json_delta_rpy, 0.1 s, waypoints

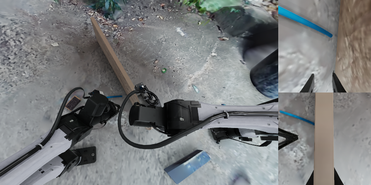R 170 66 133, 47 21 -86, 36 -93 -3, 21. L 193 185 58, 35 -50 -79, 29 -74 60, 28. Camera 60 134 632, 33 -12 -93, -15 -99 8

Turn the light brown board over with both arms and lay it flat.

{"right": {"position": {"x": 6.9, "y": 5.0, "z": 0.1}, "rotation": {"roll": 0.4, "pitch": -3.9, "yaw": -0.5}, "grip": 0.00}, "left": {"position": {"x": 11.1, "y": -1.6, "z": 14.5}, "rotation": {"roll": -2.0, "pitch": -0.2, "yaw": -4.2}, "grip": 0.31}}
